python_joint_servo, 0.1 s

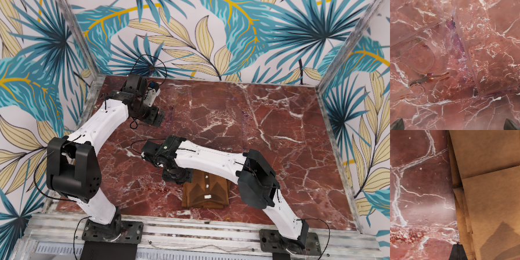R joints 68 130 113 -77 7 73, 181 81 69, 8 -11 -99, -9 -99 11, 0. L joints -10 94 76 -43 5 9, 401 217 152, 45 -17 -88, -35 -94 1, 94. Camera -126 31 884, 54 1 -84, 5 -100 2
right.servo_j([1.185, 2.275, 1.981, -1.346, 0.130, 1.277])
right.gripper.move(0.000)
left.servo_j([-0.173, 1.645, 1.334, -0.749, 0.090, 0.150])
left.gripper.move(0.094)

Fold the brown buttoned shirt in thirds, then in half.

right.servo_j([1.218, 2.443, 2.221, -1.571, 0.162, 1.308])
